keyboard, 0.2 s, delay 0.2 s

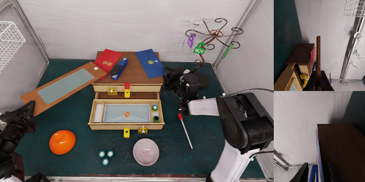R 166 530 537, -35 10 93, 4 100 -9, 33. L -368 467 284, 7 7 100, 5 -100 6, 6. Camera 688, 3 79 61, 100 -3 0

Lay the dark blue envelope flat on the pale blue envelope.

R> x24 L> x6
